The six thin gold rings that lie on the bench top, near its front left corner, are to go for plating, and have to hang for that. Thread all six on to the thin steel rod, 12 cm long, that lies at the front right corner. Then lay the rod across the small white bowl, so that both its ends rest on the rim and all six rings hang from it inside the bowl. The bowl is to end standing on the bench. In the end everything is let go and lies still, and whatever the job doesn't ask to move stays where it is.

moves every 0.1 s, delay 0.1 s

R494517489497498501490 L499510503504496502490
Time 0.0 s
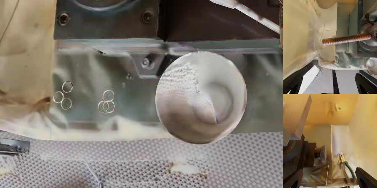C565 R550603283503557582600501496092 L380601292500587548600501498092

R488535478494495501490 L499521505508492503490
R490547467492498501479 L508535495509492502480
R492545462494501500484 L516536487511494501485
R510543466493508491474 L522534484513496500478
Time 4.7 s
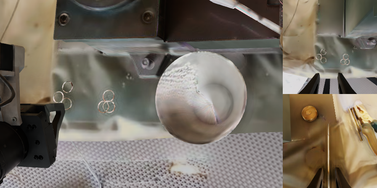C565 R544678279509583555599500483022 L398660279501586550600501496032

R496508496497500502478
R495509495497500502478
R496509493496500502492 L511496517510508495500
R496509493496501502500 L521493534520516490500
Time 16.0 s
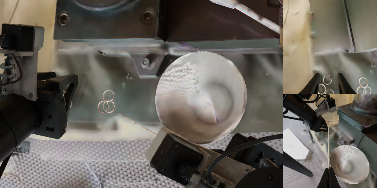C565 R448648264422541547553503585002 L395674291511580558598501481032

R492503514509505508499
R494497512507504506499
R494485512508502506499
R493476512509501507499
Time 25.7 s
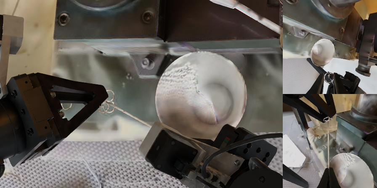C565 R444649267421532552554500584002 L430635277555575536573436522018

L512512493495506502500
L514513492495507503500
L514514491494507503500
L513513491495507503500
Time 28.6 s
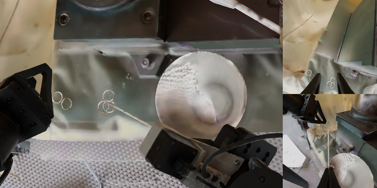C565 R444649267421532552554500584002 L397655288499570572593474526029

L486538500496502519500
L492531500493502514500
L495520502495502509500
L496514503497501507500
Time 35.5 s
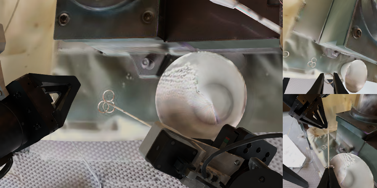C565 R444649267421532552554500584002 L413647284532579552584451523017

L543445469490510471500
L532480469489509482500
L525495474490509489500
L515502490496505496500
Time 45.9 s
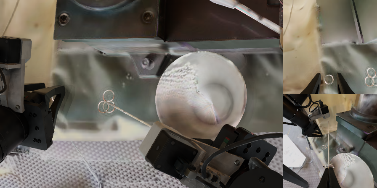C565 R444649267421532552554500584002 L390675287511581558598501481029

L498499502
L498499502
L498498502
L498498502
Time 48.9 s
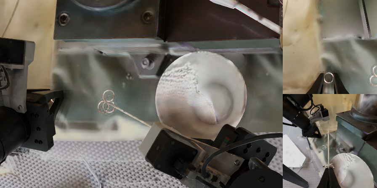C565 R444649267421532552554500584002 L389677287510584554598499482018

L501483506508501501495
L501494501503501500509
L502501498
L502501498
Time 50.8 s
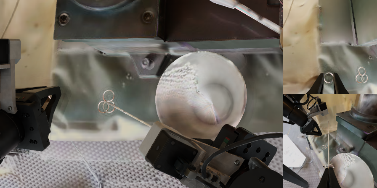C565 R444649267421532552554500584002 L392671286517580557599486491018

L532445488486478465500
L535440487483482468500
L542438485481488470500
L548437484481492472500
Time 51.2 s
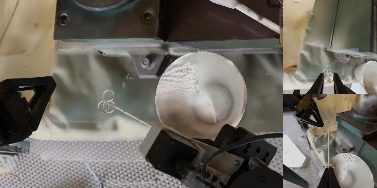C565 R444649267421532552554500584002 L402652285532576557588454511018

L552446478481496474500
L554452474482498475500
L546465473485500480500
L538471475489502484500
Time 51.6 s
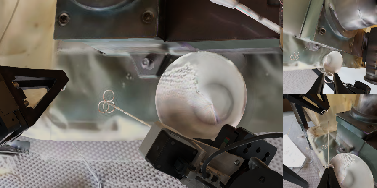C565 R444649267421532552554500584002 L419635281550573547575436518018

L526483483492502490500
L519492489493503495500
L509502500497501500500
L503508509501499504500
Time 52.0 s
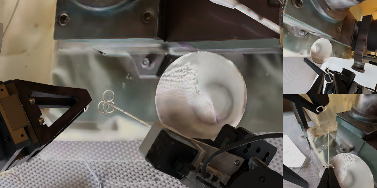C565 R444649267421532552554500584002 L427631275559571539569431521018

L500506511503498504500
L499504511504498504500
L499503510503498503500
L500503509503498502500
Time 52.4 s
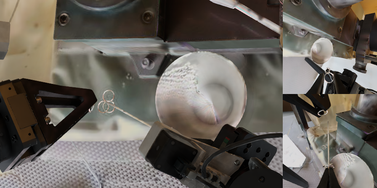C565 R444649267421532552554500584002 L427633276558572538571433521018

L500502508502498502500
L500502508502498502500
L500502508502498502500
L500502508502498502500
L500502508502498502500
L500502508502498502500
L500502508
L500502508
L500502508
L500502508
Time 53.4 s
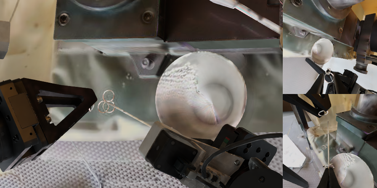C565 R444649267421532552554500584002 L427633276557573539571433521018

L500501507
L500500505
L500500503
hold
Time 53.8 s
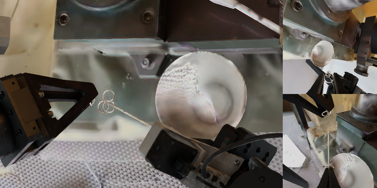C565 R444649267421532552554500584002 L427633278555573540572434521018

hold
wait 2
L503503499499502500500
L506505497497503501500
L508507496497504501500
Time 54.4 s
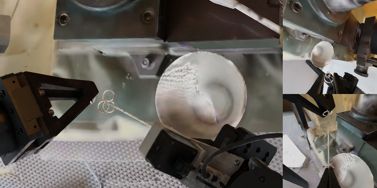C565 R444649267421532552554500584002 L428633278555573540572434521018

L508507495497504501500
L508507494497504501500
L510509494496505502500
L513513492494506503500
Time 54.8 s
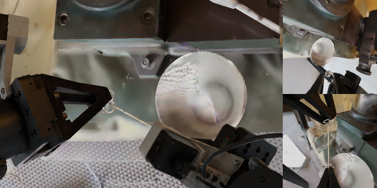C565 R444649267421532552554500584002 L430636276556575535574436520018

L514515490493507503500
L513514490494507503500
L512512490495506503500
L507507493497504502500
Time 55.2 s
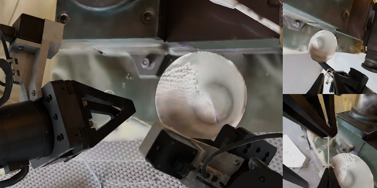C565 R444649267421532552554500584002 L435641273556579525578440518018

L503503497
hold
hold
hold
L499500500500500500514
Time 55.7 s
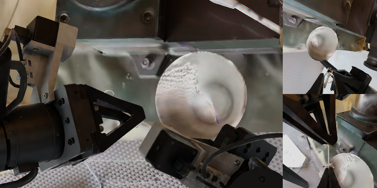C565 R444649267421532552554500584002 L437642272556580522579441517018

L500499500500500500511
L500499500500500500505
hold
L496495503502498499500
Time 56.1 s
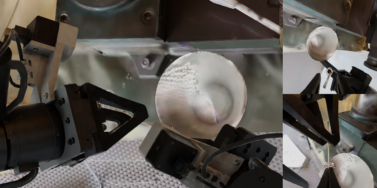C565 R444649267421532552554500584002 L437642272555580522579441517029

L492491506503496498500
L486484511506493497500
L480478513509490495500
L475471515512488494500
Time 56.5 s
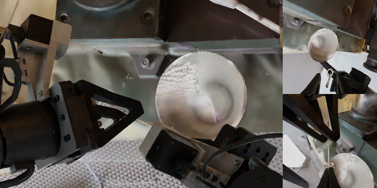C565 R444649267421532552554500584002 L435641274555579525578440519029

L473469514513487494500
L468482523520490504500
L463494531528492514500
L461507531530494520500
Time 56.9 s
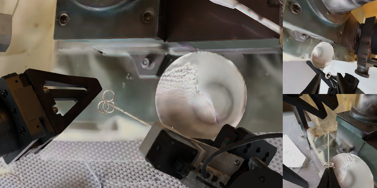C565 R444649267421532552554500584002 L426634279553573544574435519029

L459510528530494522500
L464515524529496523500
L469519522529497524500
L478527520528499527500
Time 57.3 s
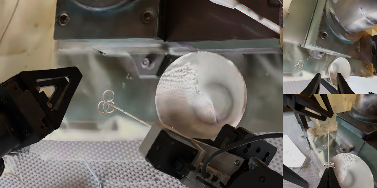C565 R444649267421532552554500584002 L416642284535570562585448511029

L485528519528501530500
L495522518527503531500
L498516518526503531500
L497517513519503527500
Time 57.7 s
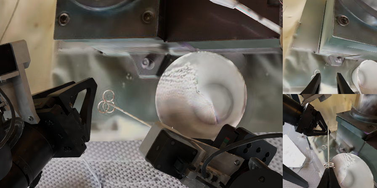C565 R444649267421532552554500584002 L413657285519566573596473498029

L494522507511502525500
L493521503504501519500
L495519501500501515500
L494515500499501511500
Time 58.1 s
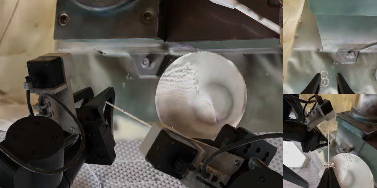C565 R444649267421532552554500584002 L413669284507567574600498492029

L493515498497501509500
L497508499497501504500
L503503499497501500500
L503499501
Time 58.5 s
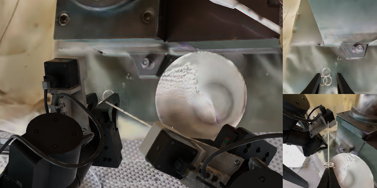C565 R444649267421532552554500584002 L412673283503571570600504492029

L503498501
L503498501
L503498501
L503498501
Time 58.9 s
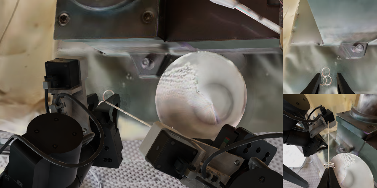C565 R444649267421532552554500584002 L412674283503571570600504491029

L503498501
L503498501
L503498501
L503498501
L502498501
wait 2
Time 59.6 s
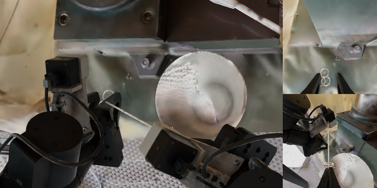C565 R444649267421532552554500584002 L413673284504571570600503491029

hold
hold
hold
hold
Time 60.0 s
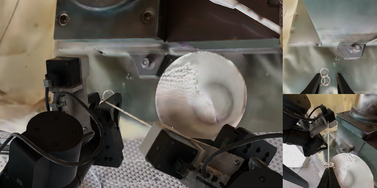C565 R444649267421532552554500584002 L413673283504572569599503490029

hold
L498508497497500502500
L496516494494500505500
L495517493493500505500
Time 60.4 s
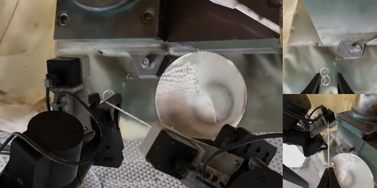C565 R444649267421532552554500584002 L412674283503573568599504490029

L496513494495500504500
L496509494496500503500
L494510492495500504500
L492513489494500505495
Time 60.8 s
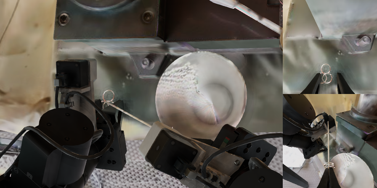C565 R444649267421532552554500584002 L411677282501576564599507490029

L489515485493500506495
L489515485493500506495
L488515485493500506495
L488515485493500506495
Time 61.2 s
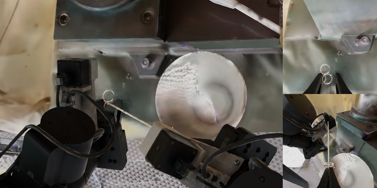C565 R444649267421532552554500584002 L412678282501577564599507490023

L488515485493500506495
L494503494499501502495
L501492503504501498495
L503485505507500496495
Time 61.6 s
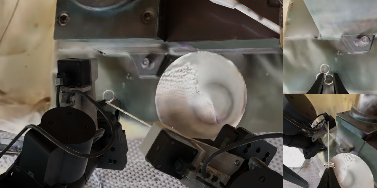C565 R444649267421532552554500584002 L412678282501577564599507490017

L505478508509501494495
L502485505507500496495
L500495501503500499509
L498501499
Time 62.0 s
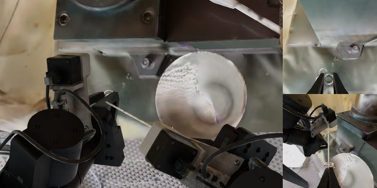C565 R444649267421532552554500584002 L413673284505572569600502490017

L497502499
L497502499
L497502499
L497502499
L497502499
L498502499
L498502499
L498502498
L498502499
L498502499
L498502499
L498502499
L503507481491500491500
L508512463482500481500
L514487465478496469500
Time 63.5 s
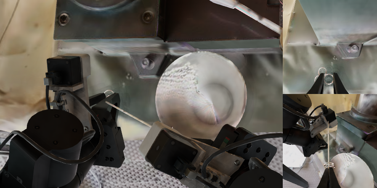C565 R444649267421532552554500584002 L414673282508574567599498490017

L517465473476491463500
L513436491472483460500
L513415502470480458500
L516416497471486460500
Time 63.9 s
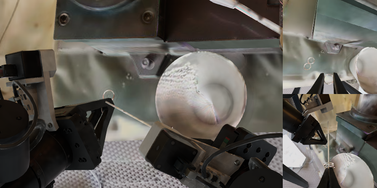C565 R444649267421532552554500584002 L417657281528576558592462505017

L524428485473495462500
L529455470477504471500
L531467466483509477500
L526486471487509486500
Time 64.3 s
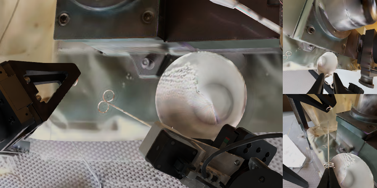C565 R444649267421532552554500584002 L422632282549571550573435521017

L521496478489509492500
L514504489495506498500
L506509501500503502500
L503507503502501502500
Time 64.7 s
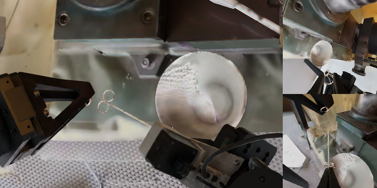C565 R444649267421532552554500584002 L427632277557572540570432523017

L501505504
L502504503
L502503503
L502503502
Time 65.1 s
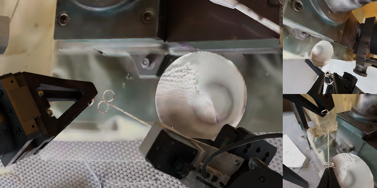C565 R444649267421532552554500584002 L427633278556573540571433522017

L502503502
L502503502
L502503502
L502503502
L502503502
L501502502
hold
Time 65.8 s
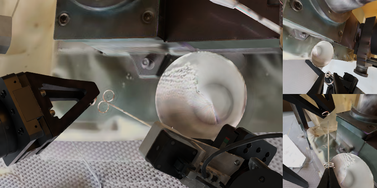C565 R444649267421532552554500584002 L427634278556573540571433522017

hold
hold
hold
hold
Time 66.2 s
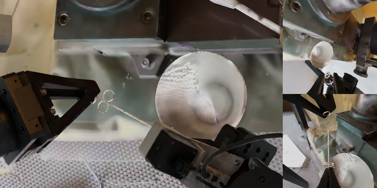C565 R444649267421532552554500584002 L428633278556572541571433521017

L503504499498502501500
L506507498497503501500
L508508497496504501500
L508506496497504501500
L509507494497505501500
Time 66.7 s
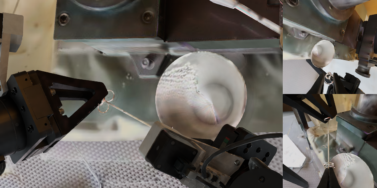C565 R444649267421532552554500584002 L429636278556574537573435522017

L511508493496506502500
L514511491495507502500
L515514490494508503500
L514513489495507503500
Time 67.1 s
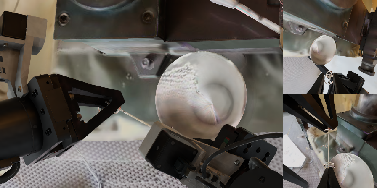C565 R444649267421532552554500584002 L433639276556577530575437520017

L513512490495507503500
L508507493497504502500
L503504497498502501500
hold
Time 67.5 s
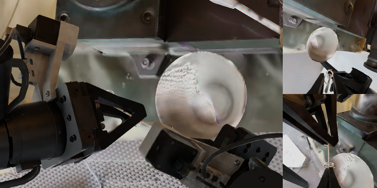C565 R444649267421532552554500584002 L437643273556580522578440518017

hold
hold
L500500500500500500514
L500499500500500500512
L500499500500500500506
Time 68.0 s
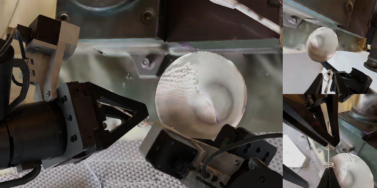C565 R444649267421532552554500584002 L437643273556580522578440518025

L499499501
L495495504502498499500
L492491506503496498500
L486484510506493497500
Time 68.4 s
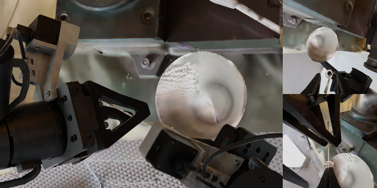C565 R444649267421532552554500584002 L437643273556580523578440518029

L481478513509491496500
L476472514511489495500
L473470514512488495500
L465480526522487504500
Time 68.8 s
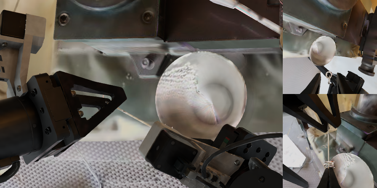C565 R444649267421532552554500584002 L431637277556576534574436521029

L458489536532487513500
L450498539536485520500
L443498540538482522500
L439500537539479522500
